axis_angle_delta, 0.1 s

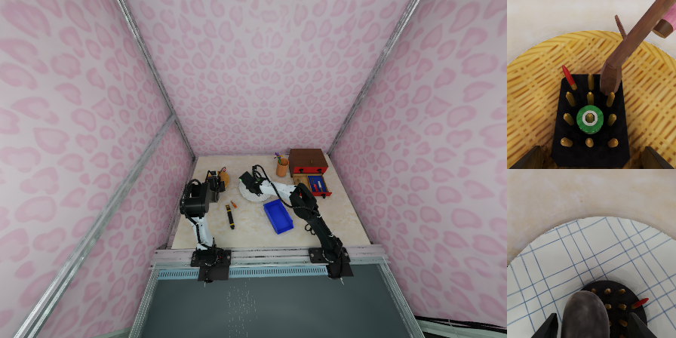R 442 72 64, 72 -5 -69, -6 -100 0, 51. L 459 338 21, 79 10 -60, 12 -99 -1, 69. Camera -134 87 887, 64 -1 -77, -2 -100 -1

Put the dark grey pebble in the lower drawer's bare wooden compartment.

right position: 0.2 0.4 0.1; rotation: 0.48 0.35 0.80 1.6; gripper: 5.2
left position: 1.2 0.4 0.3; rotation: 0.00 -1.00 0.00 1.6; gripper: 6.9
